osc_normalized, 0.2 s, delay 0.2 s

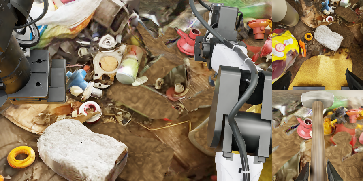R 667 -307 143, 81 -20 -55, -17 -98 10, 30. L 276 113 348, 48 -1 -88, 0 -100 1, 92. Camera -125 -2 735, 72 -10 -69, -7 -100 6

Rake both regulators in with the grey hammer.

[0.019, -0.019, -0.059, -0.033, 0.032, 0.022, 1.00, 0.000, 0.000, 0.000, 0.000, 0.000, 0.000, -1.00]
